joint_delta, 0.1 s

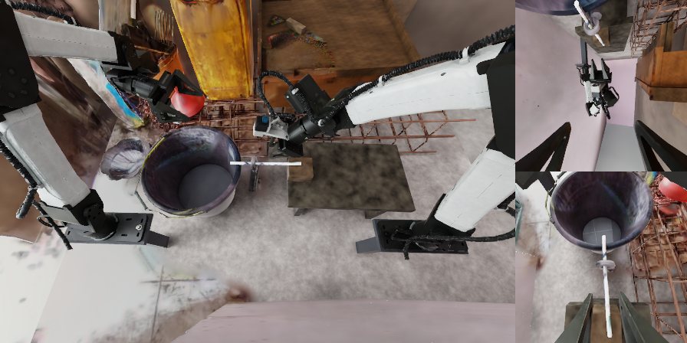R joints 49 110 62 -13 -24 -34, 232 -29 353, -1 61 -79, 100 0 -1, 36. L joints -9 116 77 -69 74 -71, 299 189 462, -23 -94 -25, 97 -24 2, 85. Camera -88 -2 872, 43 3 -90, 3 -100 -1

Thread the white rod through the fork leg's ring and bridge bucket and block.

R486452522427485482500 L500500500500500500501
